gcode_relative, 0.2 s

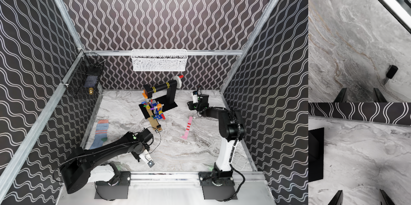R 540 -239 68, 78 22 -59, 22 -97 -6, 46. L 136 133 67, 8 -15 -99, -64 75 -17, 34. Camera -125 62 900, 63 0 -78, 0 -100 0

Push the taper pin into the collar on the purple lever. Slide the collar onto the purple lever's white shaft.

T1 G91 G1 X5.5 Y-27.7 Z-7.5 A-0.4 B0.5 C-2.3 S46.4
T2 G91 G1 X-9.2 Y5.3 Z-0.5 A2.7 B-0.8 C-3.7 S34.6
